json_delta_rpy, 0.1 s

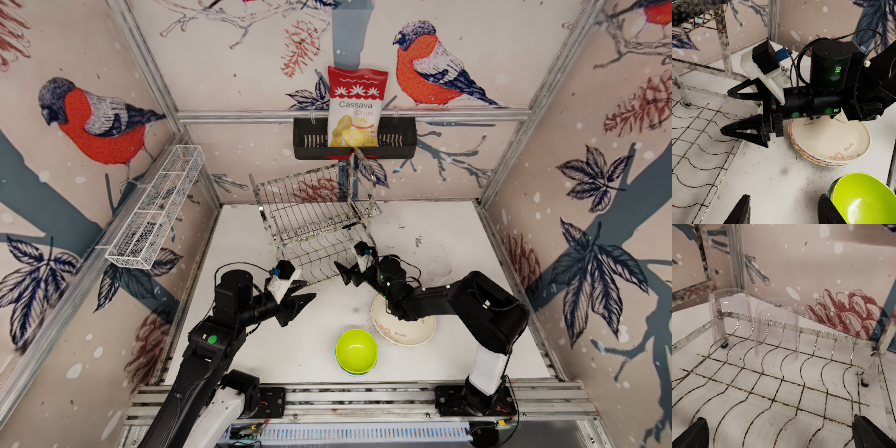R 378 26 147, 75 65 -16, 66 -75 4, 84. L 202 136 266, 51 -79 -35, -82 -57 10, 38. Camera -111 62 898, 64 0 -77, -1 -100 -1

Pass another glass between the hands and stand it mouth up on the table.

{"right": {"position": {"x": 2.5, "y": 2.1, "z": -1.4}, "grip": 0.93}}
